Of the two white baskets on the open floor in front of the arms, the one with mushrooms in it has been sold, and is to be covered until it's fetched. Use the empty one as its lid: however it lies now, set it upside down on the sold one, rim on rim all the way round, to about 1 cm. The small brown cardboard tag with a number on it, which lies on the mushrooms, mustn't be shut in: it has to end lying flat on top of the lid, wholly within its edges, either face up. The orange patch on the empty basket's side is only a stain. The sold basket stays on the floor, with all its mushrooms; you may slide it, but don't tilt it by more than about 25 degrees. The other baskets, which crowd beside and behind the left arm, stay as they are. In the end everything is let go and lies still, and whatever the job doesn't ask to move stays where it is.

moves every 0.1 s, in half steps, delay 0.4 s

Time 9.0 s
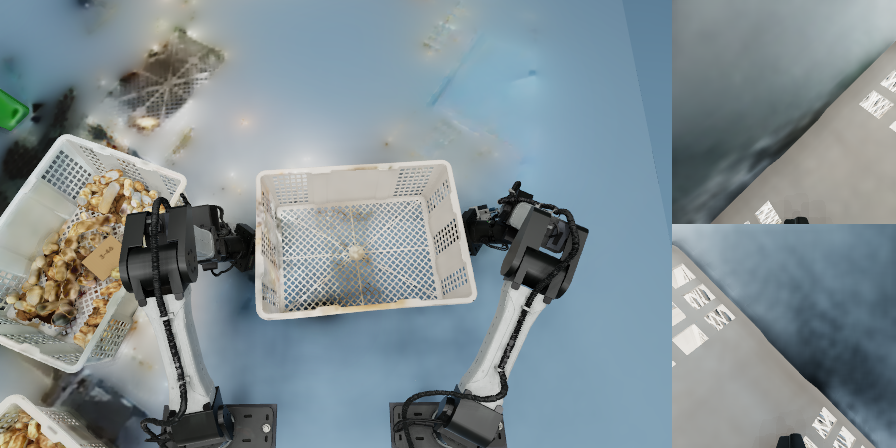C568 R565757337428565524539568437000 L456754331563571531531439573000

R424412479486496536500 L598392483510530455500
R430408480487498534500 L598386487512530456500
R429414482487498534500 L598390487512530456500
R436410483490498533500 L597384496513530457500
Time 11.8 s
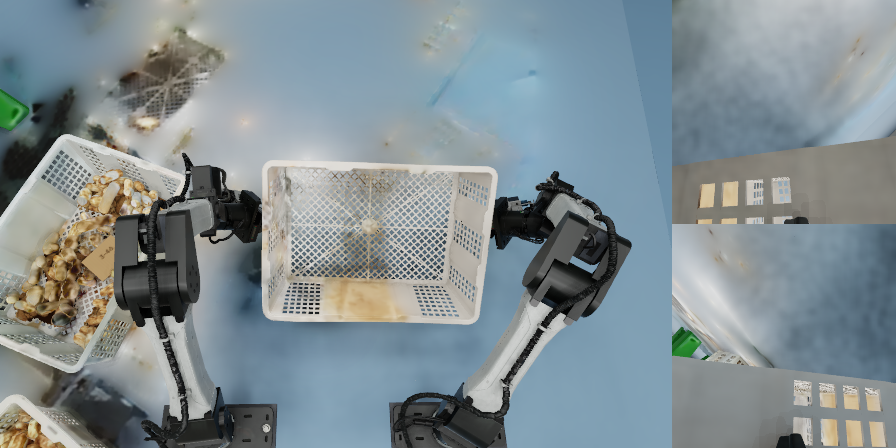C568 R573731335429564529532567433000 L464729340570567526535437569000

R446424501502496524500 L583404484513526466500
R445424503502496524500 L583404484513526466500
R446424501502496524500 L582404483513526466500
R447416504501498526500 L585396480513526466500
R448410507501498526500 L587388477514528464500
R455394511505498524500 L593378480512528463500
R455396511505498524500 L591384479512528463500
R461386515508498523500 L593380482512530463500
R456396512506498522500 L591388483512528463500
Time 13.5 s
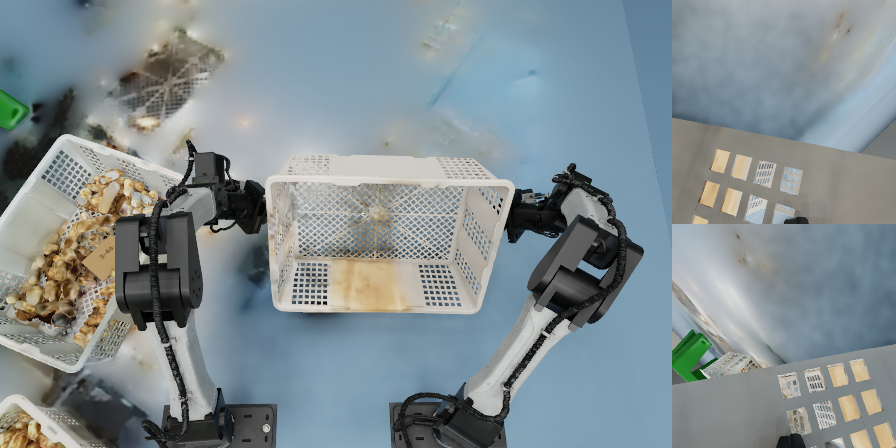C568 R577722336430563533530568433000 L467720341572565523536436568000

R452398500503496523500 L584380482510526467500
R453382498503498523500 L587372486510526467500
R452388500506496522500 L584380482510526467500
R453378498506498522500 L588374479508526466500
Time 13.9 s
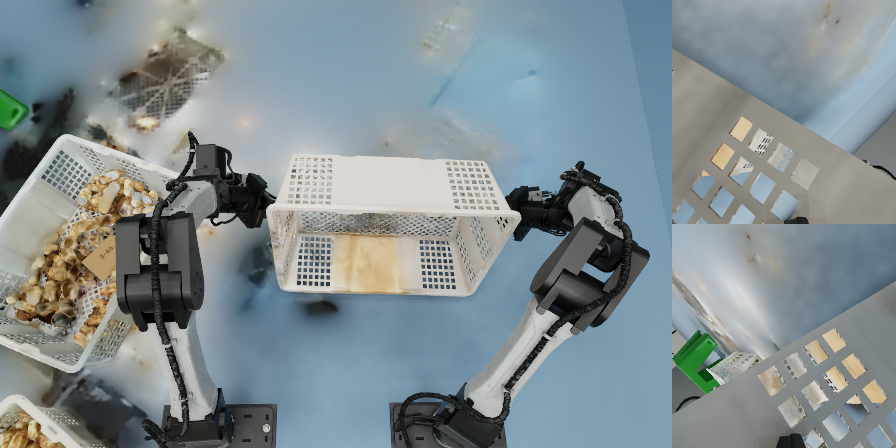C568 R578718336430563534529569433000 L469716343574564521536436567000

R452390500506496522500 L586382476508526466500
R449424496501496526500 L586406478509526464500
R443458495495494532500 L588430479510528459500
R443470495496494530500 L584444475507526460500
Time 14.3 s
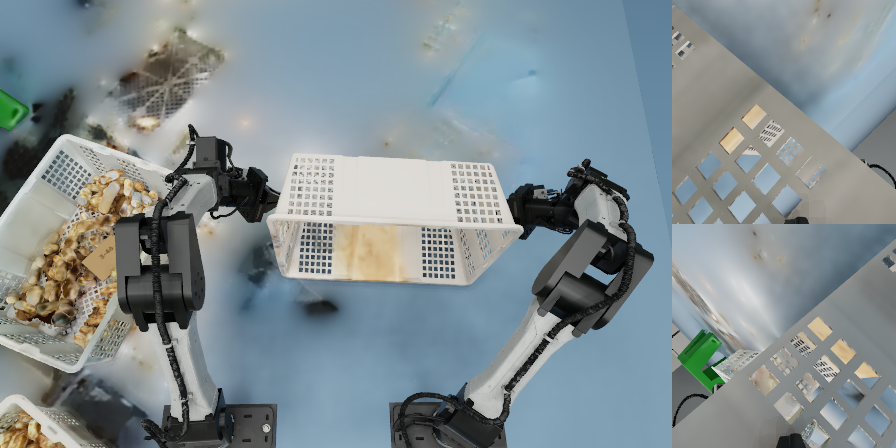C568 R579714336430562535528569433000 L470713344574564520537436567000

R444478497499494530500 L579456472505526459500
R444486497497494529500 L575468470501524462500
R444488497500494528500 L573474466501522462500
R443484499500492528500 L572470468500522463500
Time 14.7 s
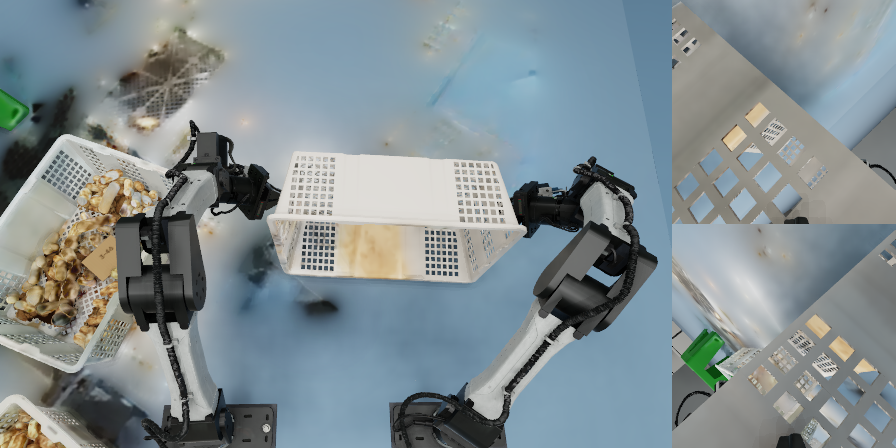C568 R580711336430562535527568432000 L471711345575564519537436567000

R442482501500492528500 L568474466499520465500
R442482501499492525500 L567480460496520467500
R442486496496492523500 L564486458494520471500
R461490496498494515500 L542492467495514476500
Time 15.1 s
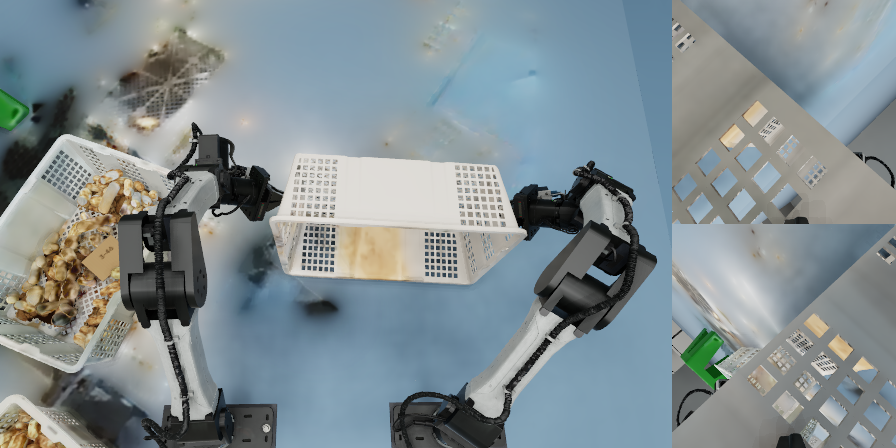C568 R581714335429562534526568431000 L472712344577562518537435566000

R479494497502496508500 L518498476497508482500
R499498497503498502500 L500502484498502487500
R520500498505502499500 L480506491498498492500
R528510488502504497500 L472504496497496494500
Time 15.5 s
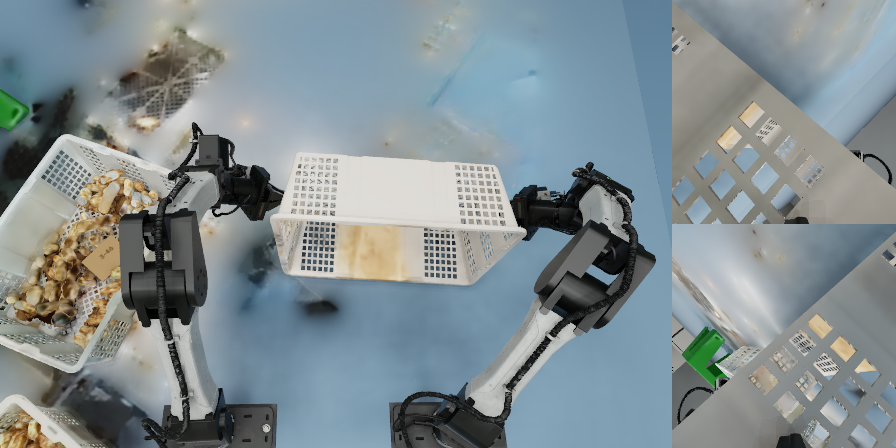C568 R581715335428561534526569432000 L472713345577561519536434565000

R534518481500506496500 L469502501496494495500
R530532480497508494500 L471518502483496490500
R526546483492508491500 L476532502470498485500
R526550492491508488500 L482540499463498481500
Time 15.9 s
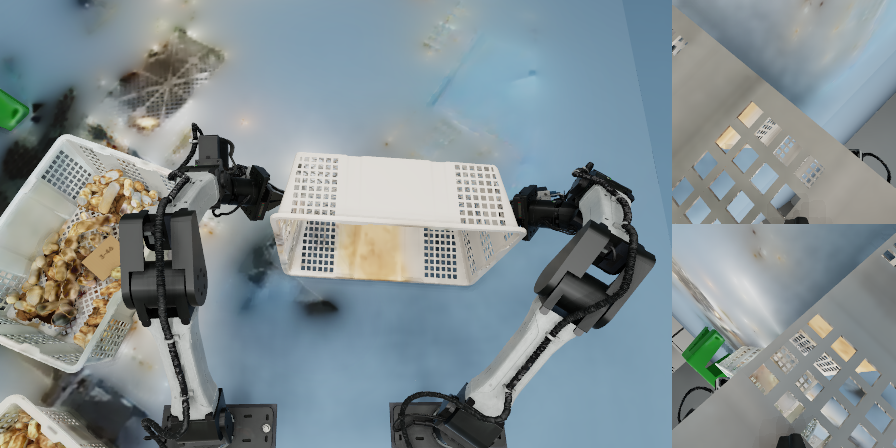C568 R581715335428561534526569432000 L472713345578560519536433565000

R527548497492506486500 L486538485459500479500
R525548496492506486500 L487526479463500481500
R521542496493506489500 L490506481473500482500
R520540493493504489500 L490500481477500484500
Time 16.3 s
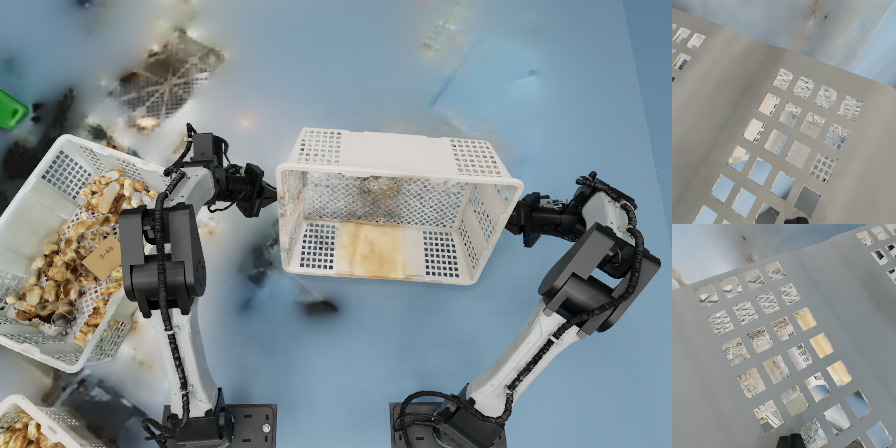C568 R583718333429561535523567429000 L468717348578560517533437570000

R517538491492504491500 L491500483479500485500
R513540489491504492500 L491506483477500484500
R511538485490504494500 L496510475472500484500
R510536487489504496500 L501508470471500483500
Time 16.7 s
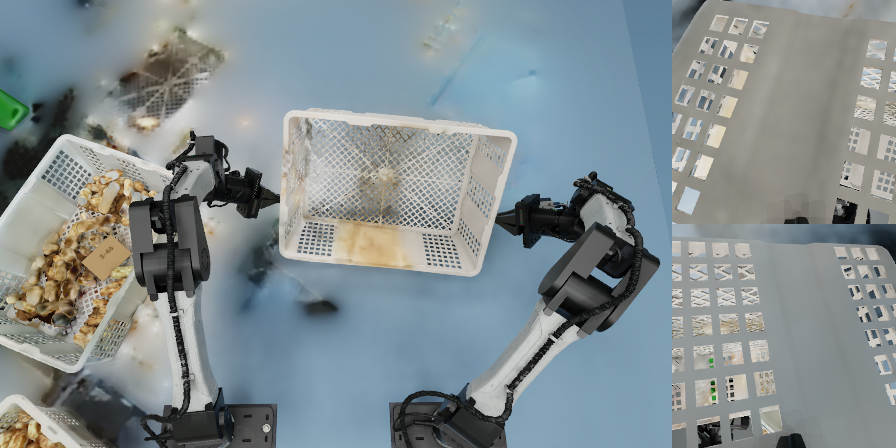C568 R585721333432564536523565427000 L467723348581558508530446579000

R510534490490504494500 L504496477474498480500
R512530491492502493500 L501484487484498484500
R513524494495502493500 L499486486489498487500
R514524492495502493500 L499486486491498488500
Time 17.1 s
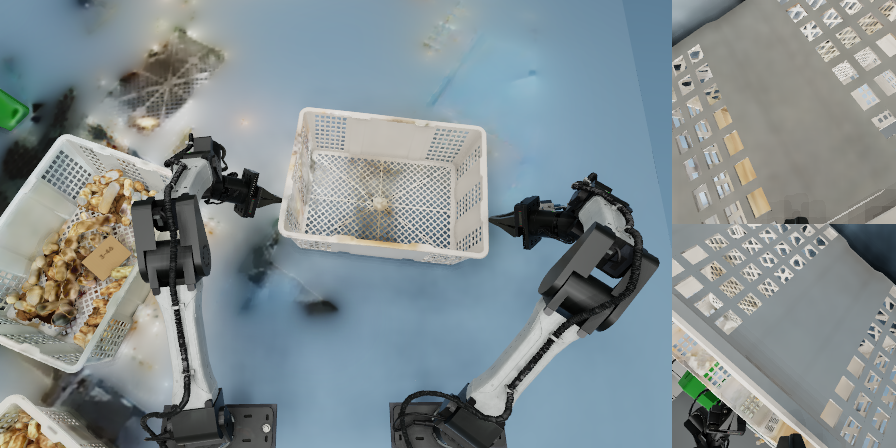C568 R586724333434567535523562426000 L465727348582557504529452583000

R513524494495500493500 L499486486491498488500
R513524494498500492500 L499486486491498488500
R513524494498500492500 L499486486491498488500
R511524493498500492500 L499488486492498491500
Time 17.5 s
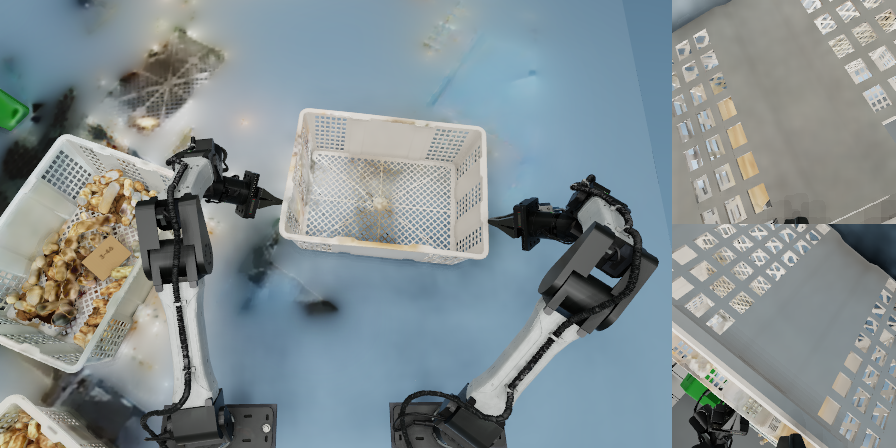C568 R585725332434567534522561424000 L466727348584555502528455585000

R510522494498500492500 L502490489493500492500
R510522494498500492500 L502492492496500495500
R509520496498500492500 L505494496
R509520496498498492500 L505496496
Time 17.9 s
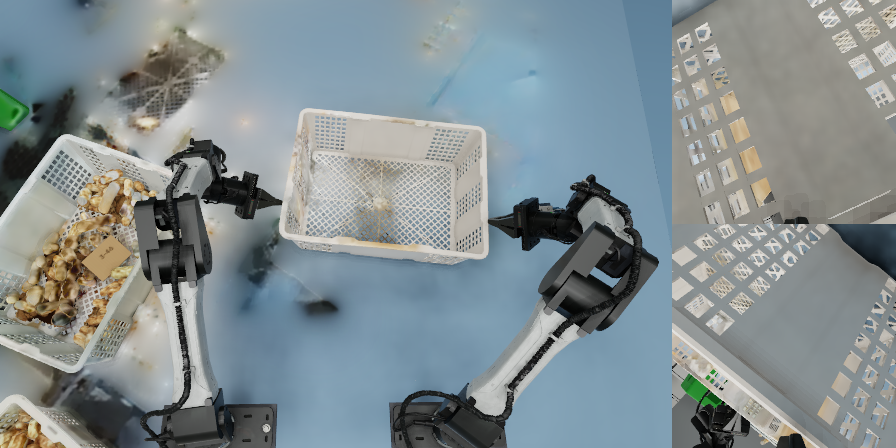C568 R586725332434567534522561424000 L466727347585553501527456586000

R509520496498498492500 L504496498
R507520495498498492500 L501496498
R507520495498498492500
R507520495497498494500
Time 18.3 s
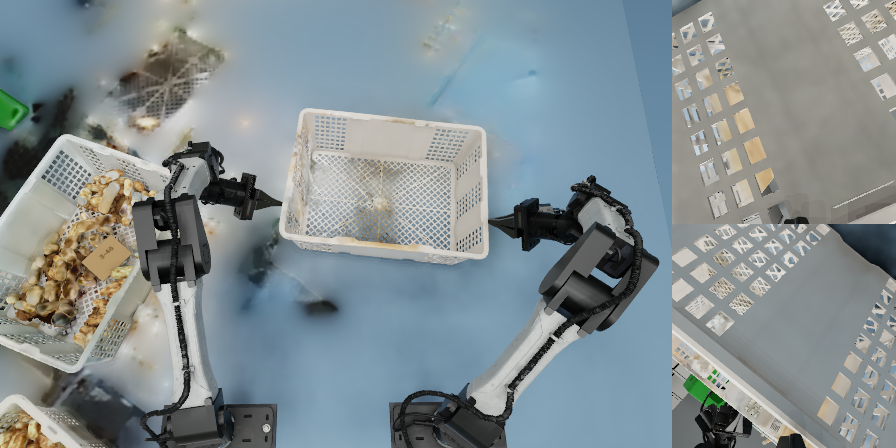C568 R586725332434566535521561424000 L465726346586551501525457587000

R507520495497498494500
R507518495497498494500
R507518495497498494500
R527516509502500489500 L477510519510502506500
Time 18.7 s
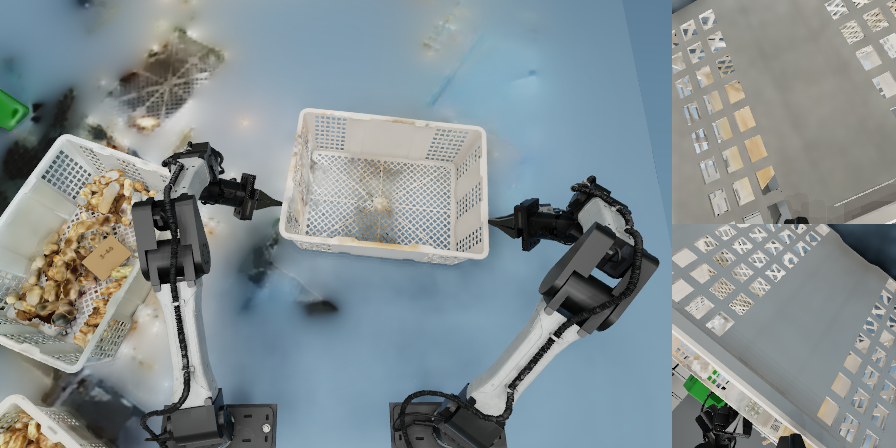C568 R586725332434566535521561424000 L465726346586550500524457587000

R550514522507502488500 L454520536518502513500
R560512528508504486500 L443526546523502516500
R560514548519506488500 L448544553531500523500
R555506564528506488500 L456562560534500529500
R542496564527506490500 L467562553530500529500
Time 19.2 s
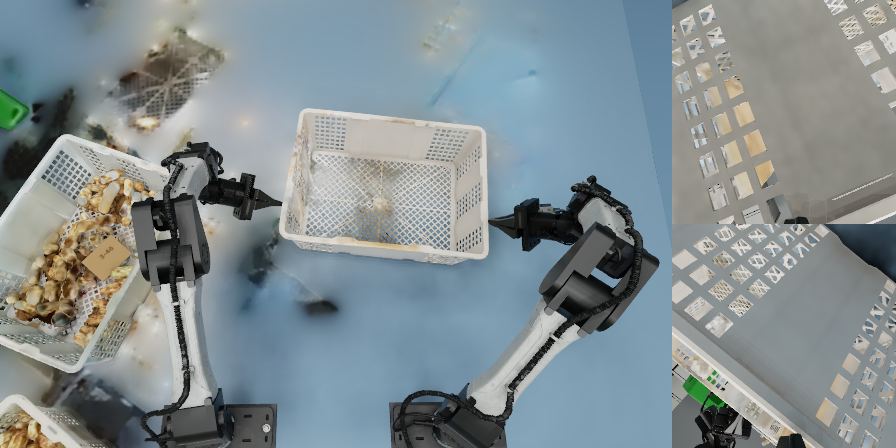C568 R587726332435568534522560423000 L465725347586550501525456586000

R531508566527504493500 L478570570539500532500
R522518570526504494500 L484574583545496533500
R519510567526504494500 L483566581542496531500
R509512568527502497500 L499574582543494525500
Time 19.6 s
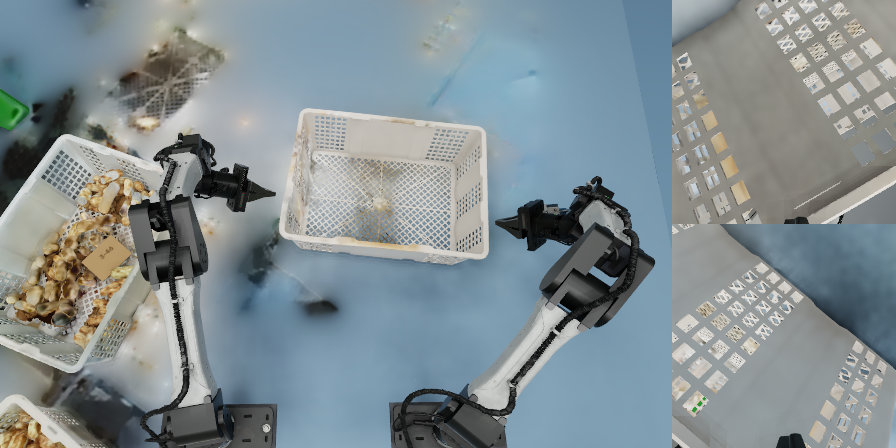C568 R595735336441572537526560424000 L460727353585552507526448581000

R501510574530500496500 L507584583545494522500
R497504572529498498500 L506582577542494520500
R489508575531498499500 L512584572542494515500
R486504575532498500500 L513576570544492512500
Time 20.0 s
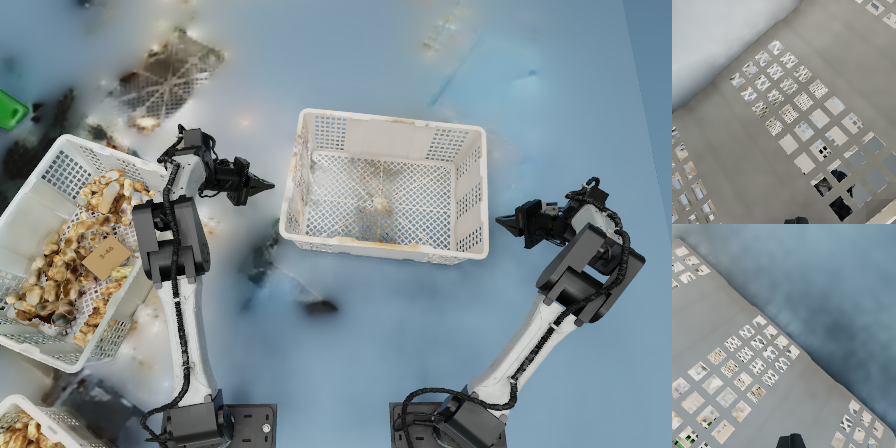C568 R598744341446572543526563427000 L459732362581557516530437572000

R488496576534496501500 L514566568546492508500
R491480567530496504500 L507550555537494508500
R492472562530496504500 L507538548534494506500
R492466558529496503500 L506528541533496503500
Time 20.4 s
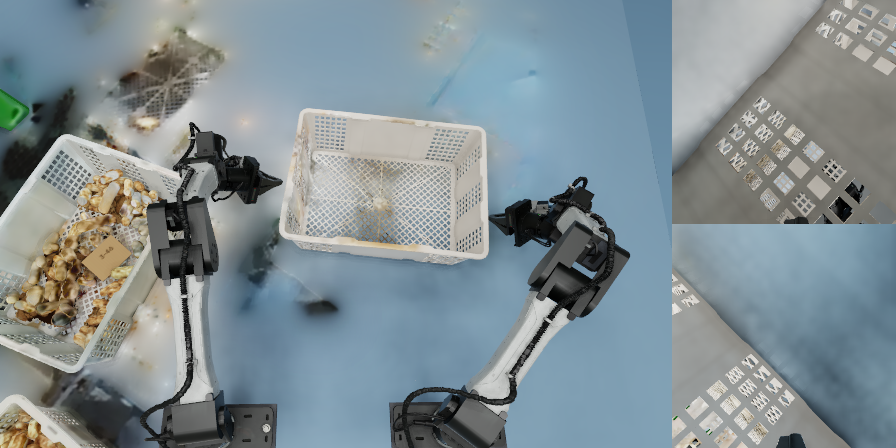C568 R597754347448572546529566430000 L463741369580555524531428562000

R490466557528494504500 L508524537531498502500
R484470551527494506500 L511526529528498500500
R484470548524494507500 L511528525525498501500
R485468547524494507500 L509524524525498501500
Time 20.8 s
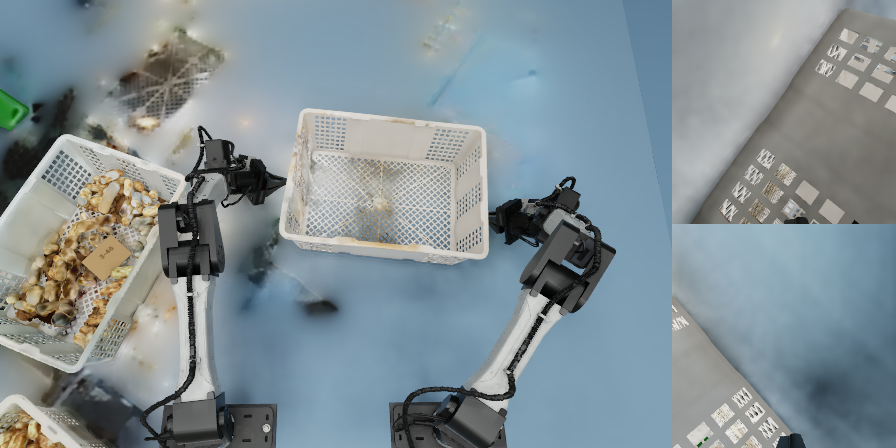C568 R595760351449570549530568433000 L465748373579552531531421554000

R486466545524494507500 L509522524525498501500
R487466546524494507500 L509522521523498500500
R488462544522494506500 L508522518521498500500
R492456542522494506500 L506520517520498502500
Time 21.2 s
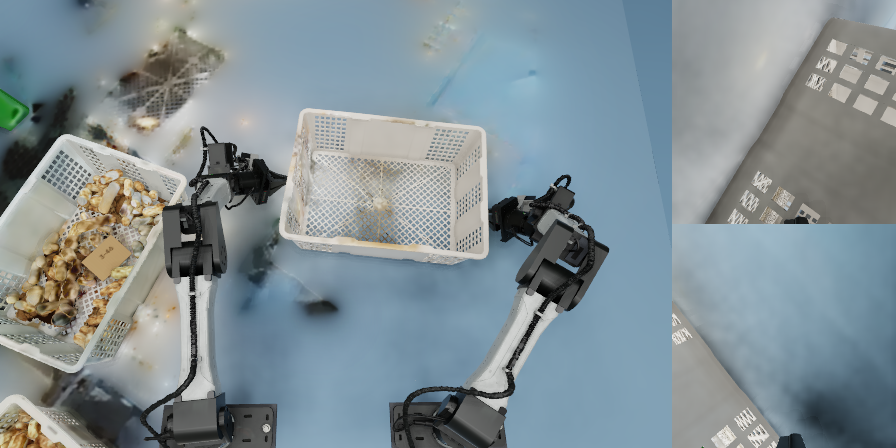C568 R594762354449569552531570436000 L466750375581548534529417548000

R493452540522494506500 L503514518517496503500
R495454536519494507500 L501510519516496505500
R494454534519494507500 L501510519516496505500
R493454533519494507500 L499510518515496506500
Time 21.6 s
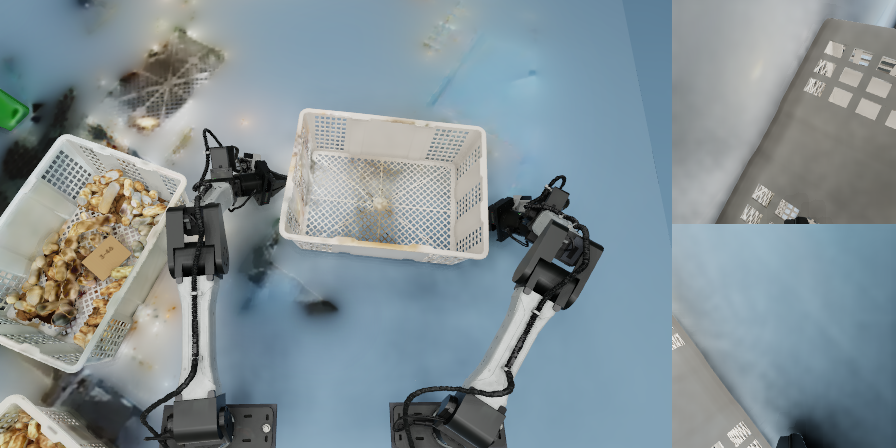C568 R593764355449568553531572438000 L468752376582545535528414544000

R493458528517494507500 L500510516513496505500
R494466522513496505500 L498508515513496505500
R498474515510498503500 L495504516510496506500
R497486505 L493500517510496506500
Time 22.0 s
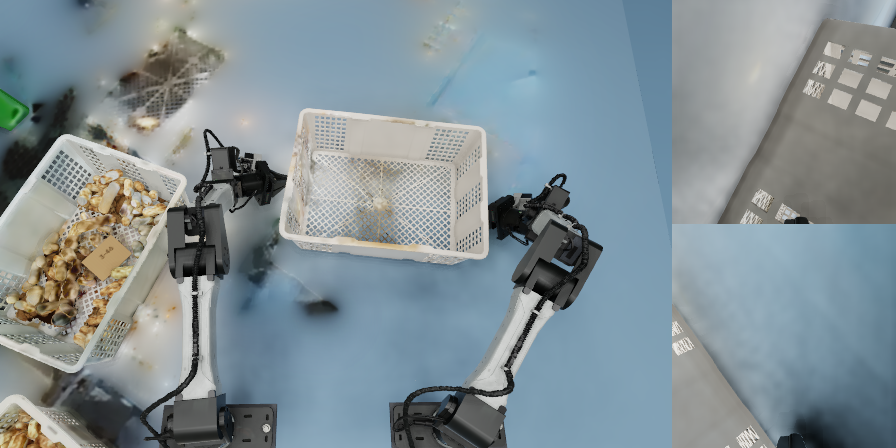C568 R593764357449567554531573440000 L468753377582544536527414542000

R500492500 L492496514507496504500
R500494500 L494496510505498503500
R501496498 L497498505
R501496498
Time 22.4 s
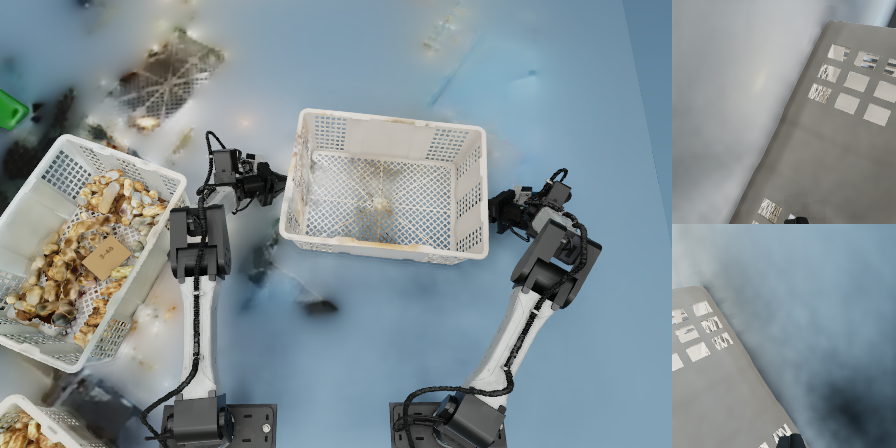C568 R592760361446562557530578445000 L469754377582543538528413540000

R501496498
R503494499
R503492502
R503492502
